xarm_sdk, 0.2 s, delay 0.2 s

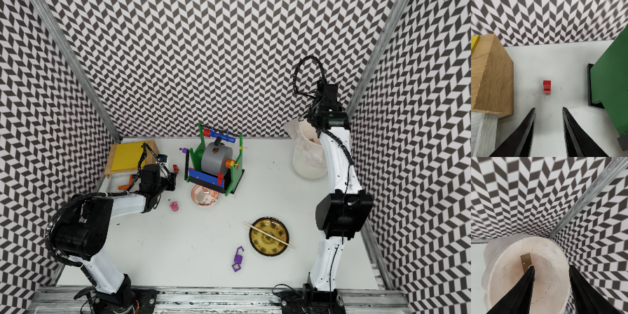R 556 -392 337, 75 -43 -50, -21 -88 43, 50. L 462 231 74, 84 -10 -54, -11 -99 0, 40. Camera -103 -68 887, 63 2 -78, 1 -100 -1
right.set_servo_cartesian([555.7, -392.2, 337.1, 139.4, -48.4, 18.9])
right.set_gripper_position(449)
left.set_servo_cartesian([461.6, 230.7, 73.7, -179.9, -57.3, -6.6])
left.set_gripper_position(356)

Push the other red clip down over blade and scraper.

right.set_servo_cartesian([555.6, -392.1, 337.4, 139.5, -48.5, 18.8])
right.set_gripper_position(459)
left.set_servo_cartesian([483.3, 231.0, 74.1, -180.1, -59.9, -7.0])
left.set_gripper_position(359)
